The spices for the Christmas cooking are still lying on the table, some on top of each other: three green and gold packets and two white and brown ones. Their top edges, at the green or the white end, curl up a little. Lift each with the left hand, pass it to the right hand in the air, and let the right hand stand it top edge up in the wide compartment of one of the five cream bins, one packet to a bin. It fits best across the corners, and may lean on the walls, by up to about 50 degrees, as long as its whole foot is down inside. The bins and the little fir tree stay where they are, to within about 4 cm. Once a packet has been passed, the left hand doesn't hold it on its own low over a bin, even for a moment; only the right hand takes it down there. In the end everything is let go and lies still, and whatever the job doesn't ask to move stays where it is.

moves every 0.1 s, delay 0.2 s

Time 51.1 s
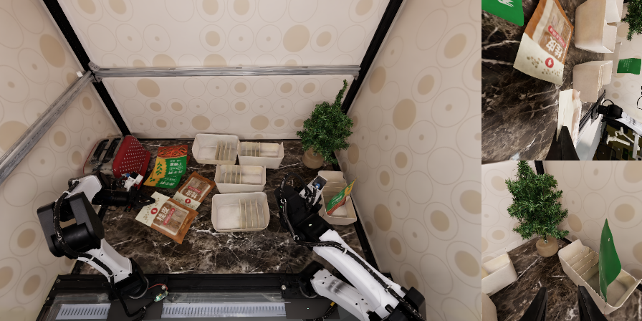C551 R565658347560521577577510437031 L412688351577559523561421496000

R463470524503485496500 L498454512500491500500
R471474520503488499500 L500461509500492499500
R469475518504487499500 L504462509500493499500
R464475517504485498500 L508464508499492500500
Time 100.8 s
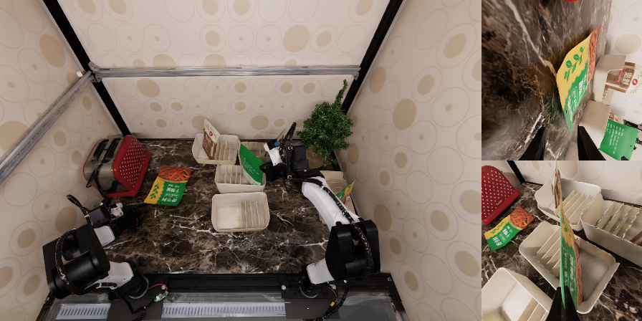C551 R522672379439554557577526558000 L399711353536554577523416548031

R500502497504501497532 L514503513506506500500
R500501498504501497532 L512500516505504500500
R502501498503501497521 L514496518504503500500
R503504497501501497500 L513495520504502500500
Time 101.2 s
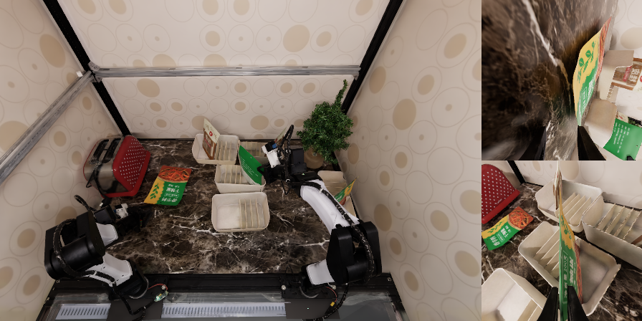C551 R521672379439553559577522560020 L402716355539553576525415547031

R511496488500502497500 L513494521503501500500
R519486480500502497500 L511494523
R519486480499501497500 L508492520
R519485478498501496500 L507493521
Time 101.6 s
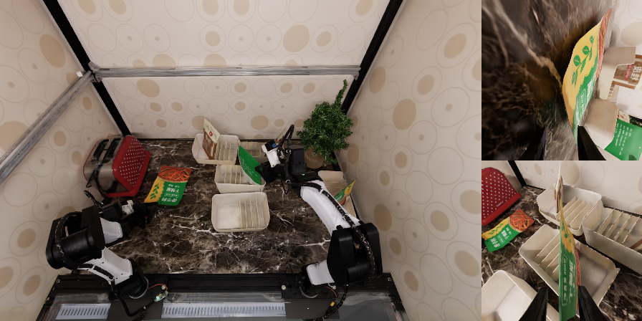C551 R521669378439551561577521560031 L406716359540552575526415545031

R517486476496500496500 L509493522
R500481477499499491500 L509494518502502500495
R485475480504498487500 L506493512503502500495
R479481486505498487500 L503493507
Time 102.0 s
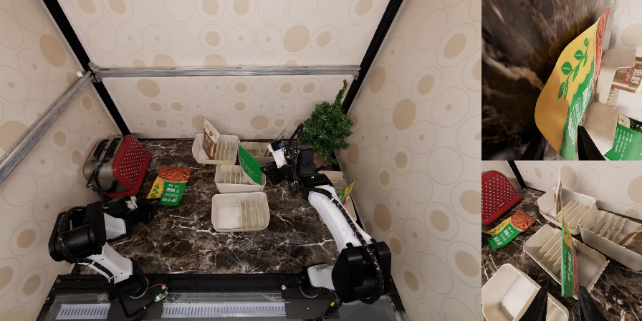C551 R526662373441551562578517560031 L408716364539552576526415545030

R477488489505500485506 L504494505502502499473
R479492493505503483506 L504495505502502499473
R478489495506503482500 L504495504502502499489
R476488496507502483500 L504512493494500499500
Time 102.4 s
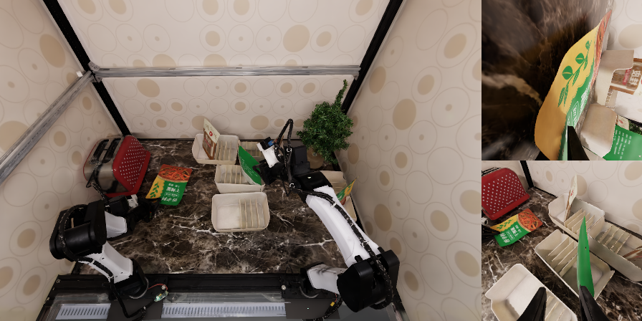C551 R516653368442551563575505566035 L408714367540548578526413541008

R477492498507502483500 L504514491492500499500
R479497497507501484500 L504514491493500499500
R477496495508498486500 L503505492493500499500
R476494494509496488500 L503497493494500499498
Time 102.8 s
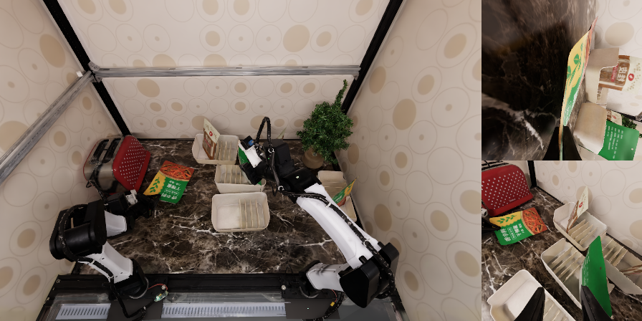C551 R504646365445552565572489569037 L408711369541545579526411537003

R476493494509495490500 L502492493494500499498
R472492492509493493500 L501487494495500499498
R469492491510491495500 L500481497497500499498
R469490492510490496500 L500479499
